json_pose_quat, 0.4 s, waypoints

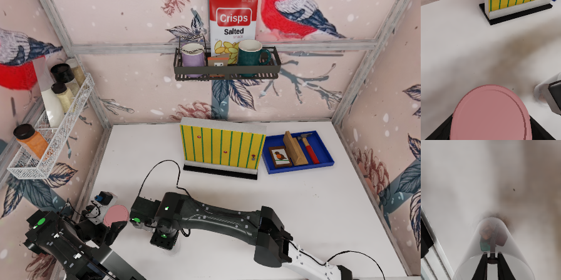R 154 210 86, 7 20 -98, 96 -28 1, 13. L 195 363 150, 62 -42 -66, -56 -83 0, 74. Camera -121 64 888, 65 0 -76, -2 -100 -1
{"right": {"position": [0.154, 0.210, 0.086], "rotation": [0.058, -0.796, -0.596, -0.086], "gripper": 0.013}, "left": {"position": [0.195, 0.363, 0.150], "rotation": [0.122, 0.870, -0.267, 0.397], "gripper": 0.074}}

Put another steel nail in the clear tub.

{"right": {"position": [0.153, 0.208, 0.082], "rotation": [0.054, -0.797, -0.596, -0.079], "gripper": 0.028}, "left": {"position": [0.194, 0.362, 0.150], "rotation": [0.121, 0.868, -0.270, 0.398], "gripper": 0.060}}
